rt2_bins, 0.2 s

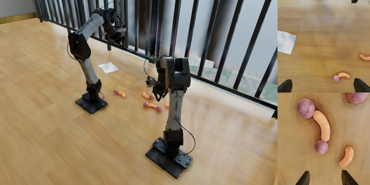R 228 -66 99, 0 1 -100, 100 0 0, 49. L 272 347 318, 49 0 -87, 0 -100 0, 92. Camera -545 -564 788, 61 54 -58, 67 -75 1

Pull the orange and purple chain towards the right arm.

0 127 137 123 126 130 140 119 128 128 128 128 128 128 0
